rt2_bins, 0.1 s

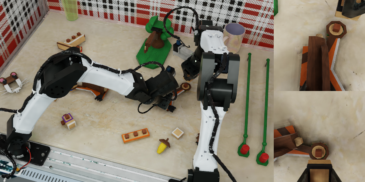R 429 -198 80, 12 21 -97, 84 -54 -2, 30. L 341 -122 38, 66 -21 -72, -31 -95 0, 27. Camera -397 -216 952, 62 17 -77, 27 -96 0

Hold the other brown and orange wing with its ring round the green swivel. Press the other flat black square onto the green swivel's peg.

0 127 127 125 127 128 127 255 128 128 128 128 128 128 255
